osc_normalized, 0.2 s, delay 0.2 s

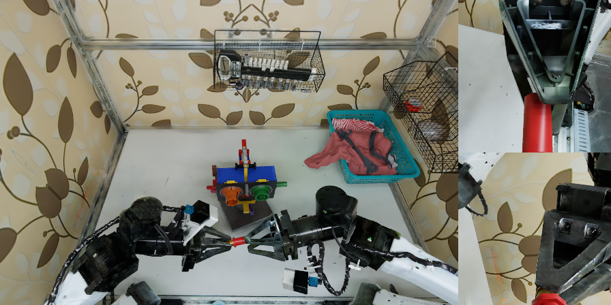R 87 15 326, -17 97 -17, 16 20 97, 40. L 89 72 326, 6 -96 -28, -97 -12 20, 14. Camera -120 54 893, 63 2 -78, 1 -100 -2

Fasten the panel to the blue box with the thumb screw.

[0.001, 0.003, -0.005, -0.002, -0.004, 0.003, 0.13, -0.001, -0.003, -0.012, 0.004, 0.008, -0.006, 1.00]
